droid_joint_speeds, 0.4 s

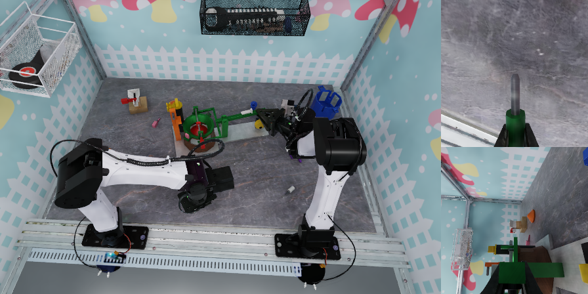R joints 3 115 46 63 -50 80, 448 -155 122, 60 80 -7, 3 -11 -99, 16. L joints -72 94 61 -57 -7 -104, 104 47 53, 11 3 -99, 53 -85 3, 14. Camera -198 -32 845, 56 2 -83, 5 -100 1

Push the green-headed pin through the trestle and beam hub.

[0.00, 0.00, 0.00, 0.00, 0.00, 0.00, 1.00, -0.01, 0.36, 0.44, -0.01, 0.00, 0.58, 1.00]
